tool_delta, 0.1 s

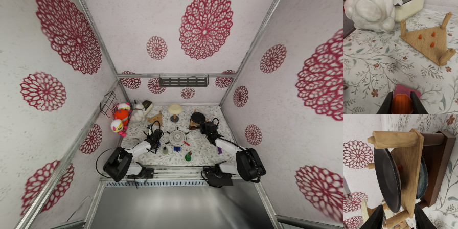R 275 761 506, -12 50 86, 9 87 -49, 41. L -191 801 446, -34 54 77, 92 3 38, 24. Camera 897, 0 77 64, 100 1 0

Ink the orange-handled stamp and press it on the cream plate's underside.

R500500500500500500501 L567494445498508496488
